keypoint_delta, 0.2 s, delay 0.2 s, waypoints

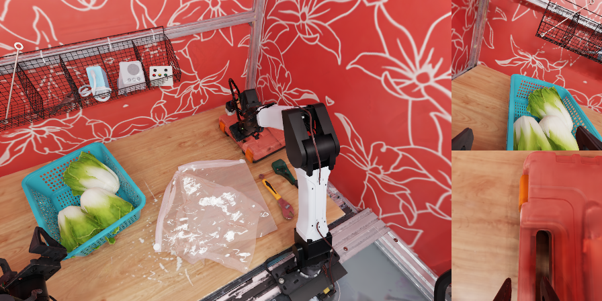R 51 675 691, -27 83 49, 83 -6 56, 28. L -431 528 191, -59 3 80, 74 -36 56, 94. Camera 742, 1 75 67, 100 -1 0

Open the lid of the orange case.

R495521511497499498506500502 L500500500
